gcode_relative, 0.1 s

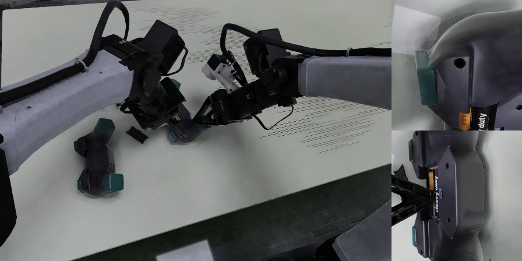R 348 -176 60, 21 61 -77, 28 -79 -55, 37. L 376 -104 41, 14 -37 -92, 32 -86 39, 12. Camera 56 -9 562, 46 -24 -86, -25 -96 14

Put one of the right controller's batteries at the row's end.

T1 G91 G1 X0.0 Y0.0 Z0.0 A0.0 B0.0 C0.0 S30.7
T2 G91 G1 X-0.2 Y0.0 Z-3.2 A0.5 B0.1 C-0.1 S11.1
